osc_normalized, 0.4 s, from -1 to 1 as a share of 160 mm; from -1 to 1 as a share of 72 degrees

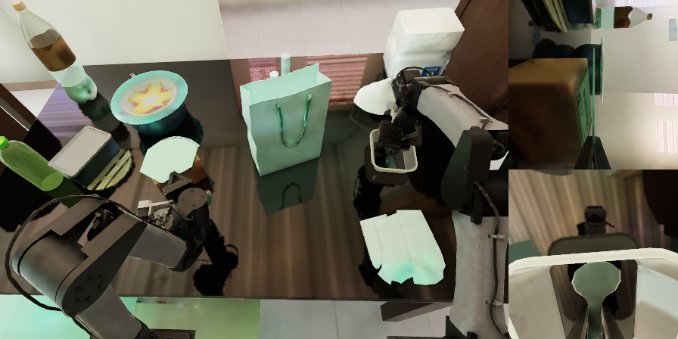R 507 -312 25, 13 -3 -99, -22 -98 0, 13. L 378 281 112, 85 52 -11, 11 3 99, 2. Camera 1 3 704, 55 10 -83, 3 -99 -10

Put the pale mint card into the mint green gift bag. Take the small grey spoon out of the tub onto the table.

[-0.045, 0.083, 0.294, -0.002, -0.009, -0.001, 0.79, 0.038, -0.120, 0.542, 0.208, -0.076, -0.183, 1.00]
